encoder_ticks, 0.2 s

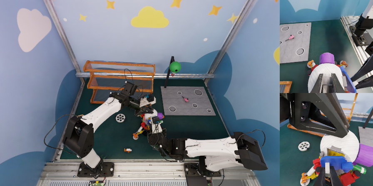R joints 78 75 41 1 54 31, 202 -5 185, 89 30 -35, 31 -95 -2, 6. L joints -31 93 75 -34 52 45, 266 -8 233, -8 -87 -49, -100 9 0, 16. Camera -138 74 882, 64 -2 -77, 0 -100 2
2933,2904,2513,2063,2657,2402,6,1699,3106,2900,1657,2637,2563,16

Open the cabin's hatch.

2897,2830,2431,2173,2513,2258,0,1703,3105,2900,1656,2634,2560,12
